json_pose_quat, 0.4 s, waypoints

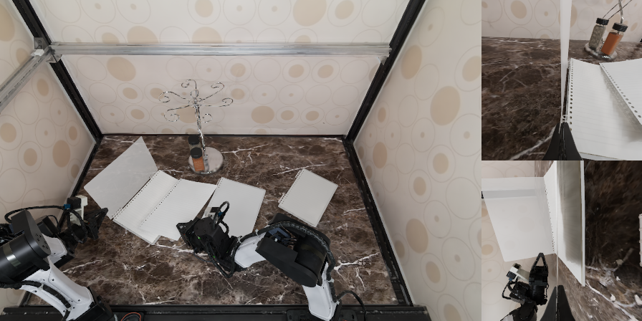R 267 122 78, 55 75 -37, -27 -26 -93, 1. L 330 394 64, 86 -44 -27, -41 -90 18, 3. Camera -124 -57 886, 64 -2 -77, -1 -100 1
{"right": {"position": [0.267, 0.122, 0.078], "rotation": [0.539, -0.777, 0.285, -0.159], "gripper": 0.001}, "left": {"position": [0.330, 0.394, 0.064], "rotation": [0.196, 0.787, -0.115, 0.573], "gripper": 0.003}}

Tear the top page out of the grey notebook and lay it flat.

{"right": {"position": [0.267, 0.117, 0.075], "rotation": [0.528, -0.787, 0.269, -0.174], "gripper": 0.000}, "left": {"position": [0.328, 0.391, 0.064], "rotation": [0.206, 0.787, -0.114, 0.571], "gripper": 0.000}}
